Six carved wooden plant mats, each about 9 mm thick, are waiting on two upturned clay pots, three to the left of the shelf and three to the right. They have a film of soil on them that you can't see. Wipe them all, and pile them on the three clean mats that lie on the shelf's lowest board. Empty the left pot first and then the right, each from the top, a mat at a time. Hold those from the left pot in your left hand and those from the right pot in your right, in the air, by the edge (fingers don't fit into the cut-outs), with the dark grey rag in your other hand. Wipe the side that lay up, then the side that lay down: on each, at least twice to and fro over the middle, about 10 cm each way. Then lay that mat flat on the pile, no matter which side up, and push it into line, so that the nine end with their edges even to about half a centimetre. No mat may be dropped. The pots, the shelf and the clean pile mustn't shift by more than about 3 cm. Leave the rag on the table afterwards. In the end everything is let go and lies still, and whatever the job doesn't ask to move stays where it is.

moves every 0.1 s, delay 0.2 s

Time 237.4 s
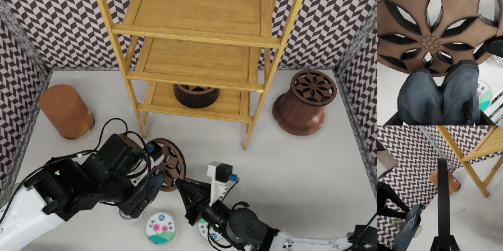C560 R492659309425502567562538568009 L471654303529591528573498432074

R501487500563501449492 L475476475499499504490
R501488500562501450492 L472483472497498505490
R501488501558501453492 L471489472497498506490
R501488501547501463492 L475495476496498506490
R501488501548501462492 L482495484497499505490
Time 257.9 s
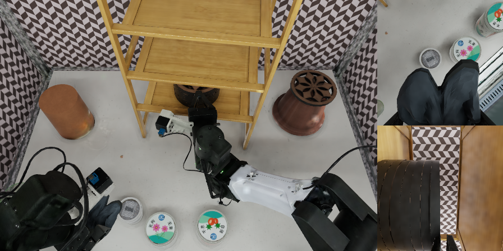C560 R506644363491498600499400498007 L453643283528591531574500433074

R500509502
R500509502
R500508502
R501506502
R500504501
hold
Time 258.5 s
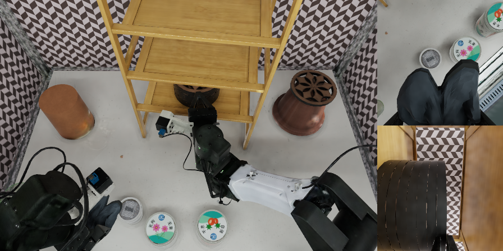C560 R506646364490501600498400501007 L453643283528591531574500433074

hold
hold
hold
hold
R501498488501500504540
R502497477500500508540
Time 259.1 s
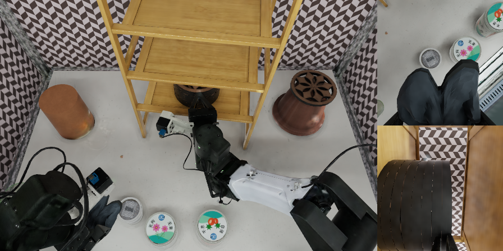C560 R506647364490501600498400501007 L453643283528591531574500433074

R506496464500500513540
R507489453500500517540
R510481457502502519540
R512478458502503521520
R514483458501504521505
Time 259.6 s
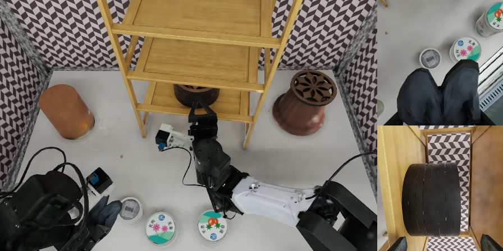C560 R505648351487503599510401504092 L453643283528591531574500433074

R514489464500504517500
R512490478498504536500
R512492490496504554500
R511495495493503570500
R509496495493502579500
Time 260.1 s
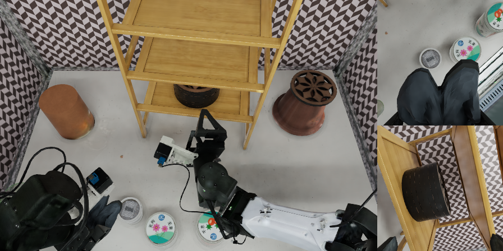C560 R506645342488502599539408506094 L453643283528591531574500433074

R508495495492501583500
R508495495492501585500
R508495495492501586500
R508495495492501587500
R521501493491504569500
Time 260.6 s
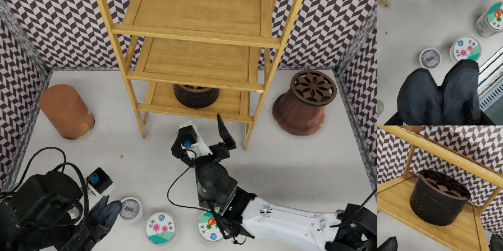C560 R506645342489501599597478511094 L453643283528591531574500433074

R535507490489506550500
R534506491491506530500
R539510491489507522500
R541518491487507517500
R538522491487506512500
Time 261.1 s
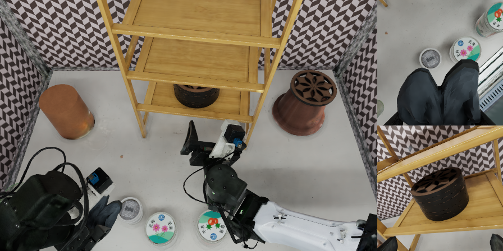C560 R515645340492506599590544504094 L453643283528591531574500433074

R539523490487506512500
R539525489486506513500
R535524490487505510500
R537524490487506511500
R539526489487506512500
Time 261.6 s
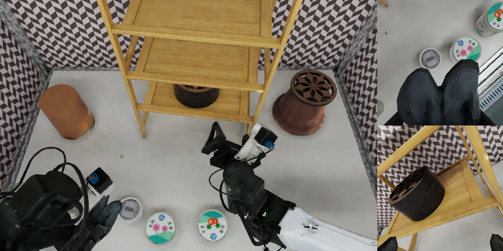C560 R529649338498519598579560490094 L453643283528591531574500433074

R535525490488506510500
R538524491490506511500
R538523492491507513500
R536522493492506512500
R538518495495507513500
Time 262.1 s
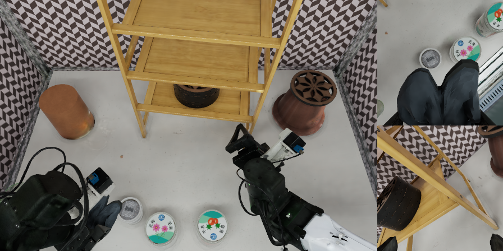C560 R542655337503529596568570477094 L453643283528591531574500433074

R538517498497506514500
R536516499498506513500
R535512502502505514500
R533507506506504516500
R528504507507503514500
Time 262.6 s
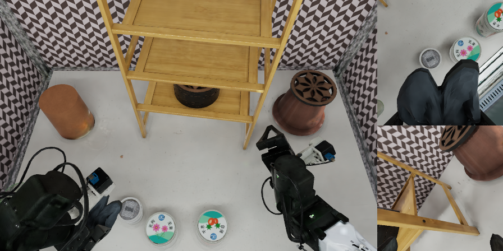C560 R559660338510534594550579466094 L453643283528591531574500433074

R527496511512502515500
R526491516516501515500
R520493514515500512500
R521491516517500512500
R522485518520499513500
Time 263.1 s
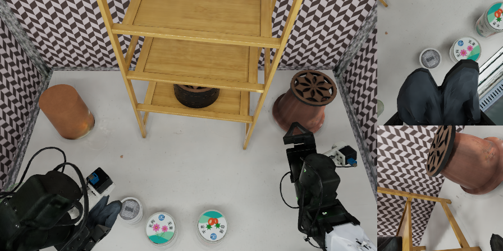C560 R575663342515528595531590468094 L453643283528591531574500433074

R519485515518499511500
R521483517519499512500
R519480520522498513500
R517482518519498511500
R513481524518499512500
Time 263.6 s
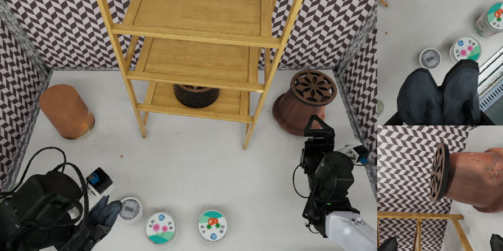C560 R585664350514516598515597481094 L453643283528591531574500433074

R507472530518498512500
R504474529516498510500
R504482524512499506500
R502487519508499503500
R502490515506500500500
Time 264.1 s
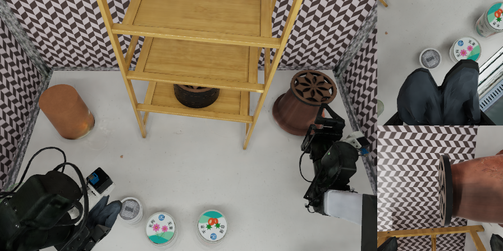C560 R590664361514507599500600493094 L453643283528591531574500433074

R502491513505500499500
R502493511504500498500
R502495511503500498500
R502495509503500498500
R502494507503500498500
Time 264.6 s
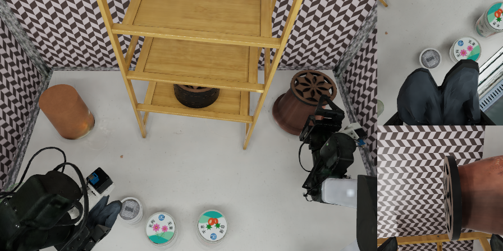C560 R591664368513505599498600496094 L453643283528591531574500433074

R502495506503500498500
R502495507503500498500
R502495507503501498500
R501495504503501498500
R501494501503501498500
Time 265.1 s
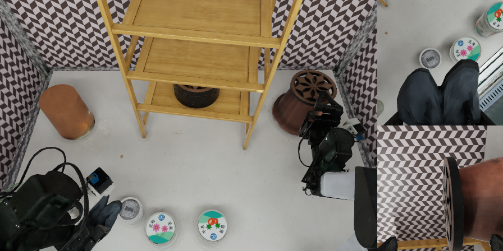C560 R591664371513504599498600496094 L453643283528591531574500433074

R501493499503500498500
R500493499
R500493499
R501495499
R500497499
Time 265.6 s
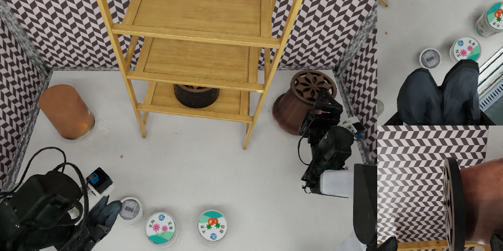C560 R591664372513503599498600497094 L453643283528591531574500433074

R500498499
hold
hold
hold
hold
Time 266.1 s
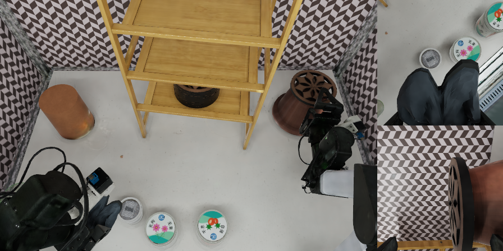C560 R591662372513501599500600499094 L453643283528591531574500433074

hold
hold
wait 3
R500505501499500501460
R501507502499500501460
R501509503499500501461
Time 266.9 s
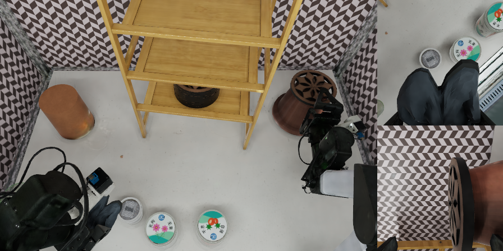C560 R591662372513501599500600499076 L453643283528591531574500433074

R501510504499500501482
R501509504500500500490
R501505504
R501503504
R501499504
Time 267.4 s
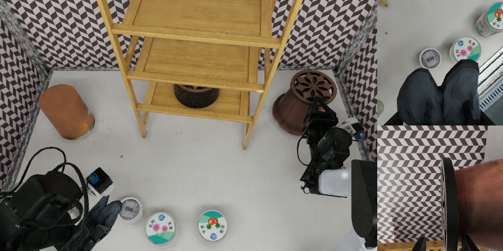C560 R591667372513503599500600497037 L453643283528591531574500433074

R501498503
R501497503
R501497503
R501498503
R501498503
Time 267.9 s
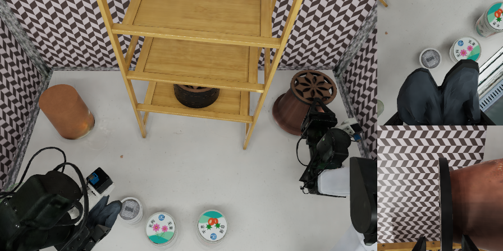C560 R591667372513503599500600497037 L453643283528591531574500433074

R501498503
R501498503
R501498502
hold
hold
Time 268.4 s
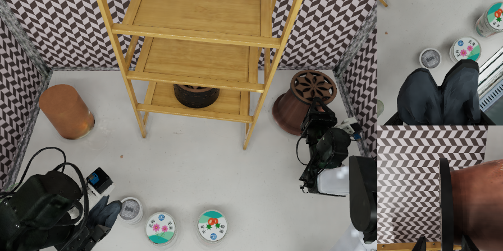C560 R592667373513502599500600498037 L453643283528591531574500433074

hold
hold
R500501500500500501464
R500502500500500501464
R500502500500500501486
R500501500500500500492
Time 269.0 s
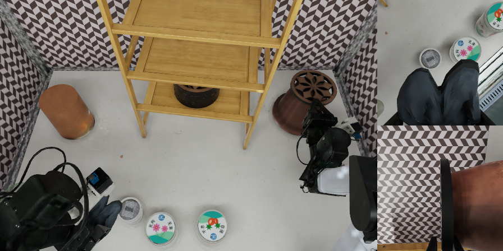C560 R592667373513502599500600498009 L453643283528591531574500433074

R500493500500500501492
R500485500500500501492
R498479491
R497473482
R491473469501498500492
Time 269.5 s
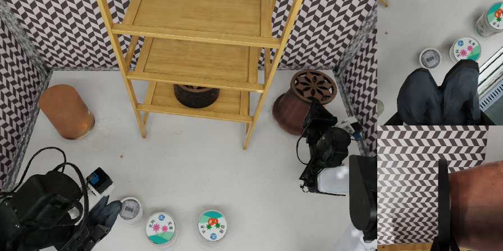C560 R592665373513502599500600498009 L453643283528591531574500433074

R486480460500497499492
R483488457499495498492
R481491457499494498492
R478491458499493497492
R476492459499492497492
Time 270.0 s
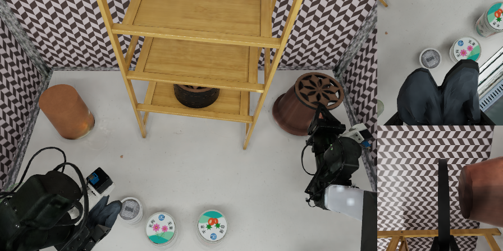C560 R589657359511501599501600499009 L453643283528591531574500433074

R475493459499492497492
R476496458499492497492
R476500458498492496492
R475502458497492496492
R474505459496491496492
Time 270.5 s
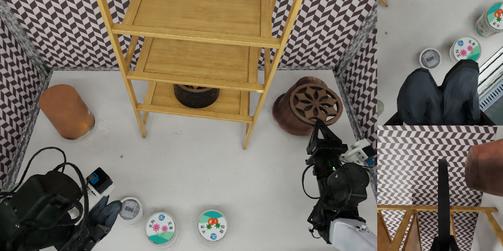C560 R581651343503497600504600503009 L453643283528591531574500433074

R474508461495491496492
R472514463493491496492
R469519466492490495492
R469522468491491495492
R469524471491492494492 L501501503
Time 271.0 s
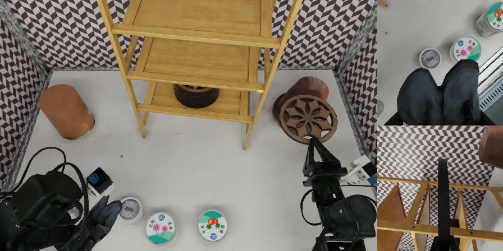C560 R569644327489491599508599510009 L453643283528591531574500433074

R469525475491493493492 L503501505498500501490
R470525477492494492492 L505501507
R471522481494495491492 L507501509498500502490
R471517484497496491492 L508498510498500501490
R472514487498496492492 L509496510
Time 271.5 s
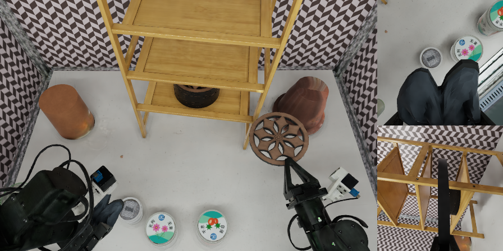C560 R550647314468495595512599509009 L454645285524593528574501433074

R471512491500496492492 L509493511
R469509495502496493492 L509492510
R468504496504495495492 L509491510501501498490
R465498497507494498492 L510491510
R464492498508492500492 L510491510502501497490
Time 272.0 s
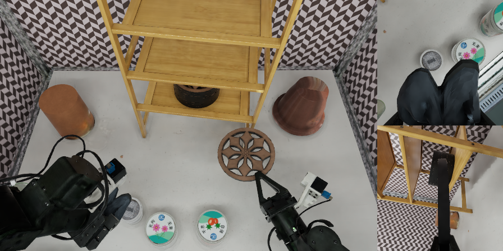C560 R535653310456504590524597507009 L457645288522594526574501433074

R463489499509491502492 L510491510502500497490
R462486498509490503492 L509490510503500496490
R458480496510488505492 L510490511503500496490
R455476495511487506492 L510491511502500496490
R453472496511486506492 L509491510502500497490
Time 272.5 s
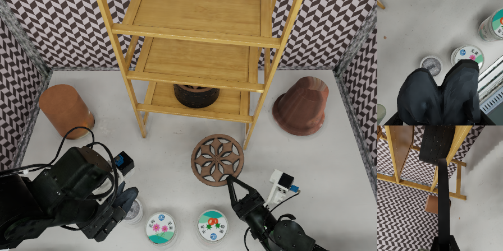C560 R518661311445509583534593512009 L460644292522594527574501433074

R456471496511486507492 L508491509502500497490
R461472495510487507492 L506491507502501497490
R467477494508489506492 L505491505502501497490
R472481493507490505492 L505492506502500497490
R477482494506492505492 L505492505502500497490
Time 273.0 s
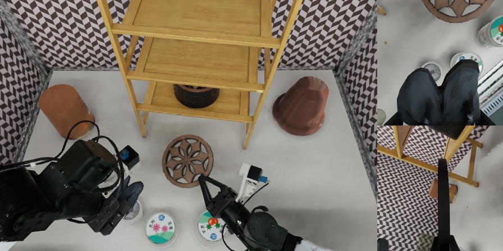C560 R504659311435505576532592522009 L462644294523593527574501433074

R481485494505493504492 L505492505502500497490
R484486494505494504492 L505492505502500497490
R486487494504494503492 L505492505502500497490
R486487495504495503492 L504492505502500497490
R487488495504495503492 L504492505502500497490
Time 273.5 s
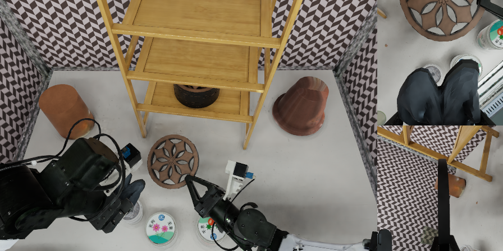C560 R497658311429502571530592527009 L463643295524593528574501433074

R487489495503495503492 L504492505502500497490
R490490495503496503492 L504493504
R493488495503496503492 L503493504
R495488495503497503492 L503493503
R496489495502498503492 L502493503
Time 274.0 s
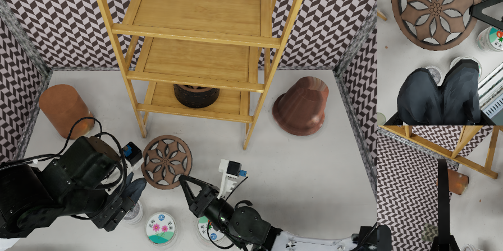C560 R494658311427502569529591529009 L464643295524593528574501433074

R496489496502498503492 L502493503
R497489496502498503492 L502494502
R498490497502499503492 L501497501
R499492497502499503492
R499493498
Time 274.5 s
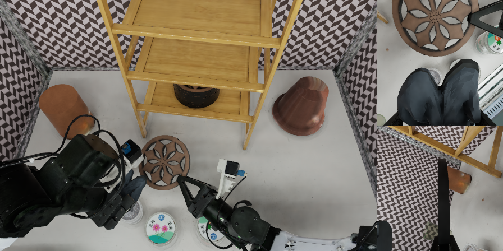C560 R493657310426500567528591530009 L464641296526592530574500433074

R500495500
R501498500
hold
hold
hold
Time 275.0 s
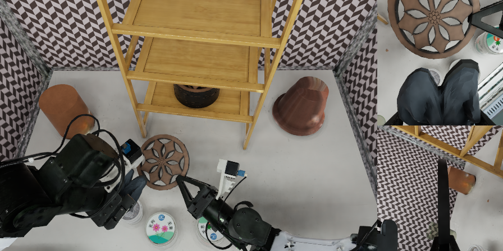C560 R493655310426498567526591532009 L464641296526592529574500433074

hold
L506512507499500501490
L512524514
L515532517497501501490
L516540519496501502490
L518538521497501501490
L517532517
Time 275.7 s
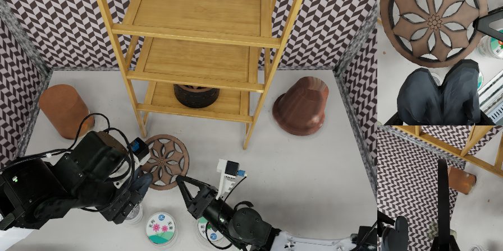C560 R493655309426497567525591532009 L468650301525593527574500433074

L516530515
L514528514499501499490
L513527512
L511526511
R498501498 L517514517
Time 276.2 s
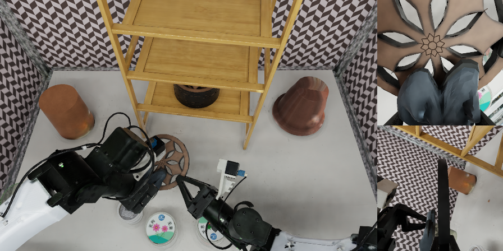C560 R493655310426498567526591531009 L473659307525593526574499433074

R495497495 L523504524
R493494494501498502492 L520500522
R490491491502496504492 L521495524
R488491489502496504492 L520494523
R489490490502496504492 L516497519499500503490
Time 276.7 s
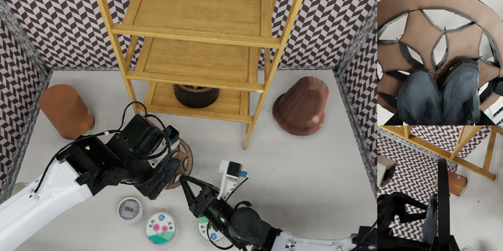C560 R495659311429502570531591528009 L481659315527593526573498432074

R489491491502496504492 L516499520498500503490
R489491491502497504492 L516500519497500505490
R489491491502497504492 L513501516496500504490
R491489494503497505492 L497512497496499504490
R494487497503497505492 L478522477496499505490
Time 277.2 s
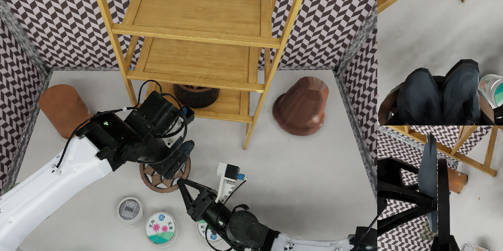C560 R493660309428503569531591528009 L491653325529592528573498432074

R495486499503497505492 L472525470496499505490
R498482501503498506492 L468526465496499505490
R500482503503499506492 L469525466497499504490
R500482503503500506492 L472524469497499504490
R501481505503500506492 L471524468497499504490
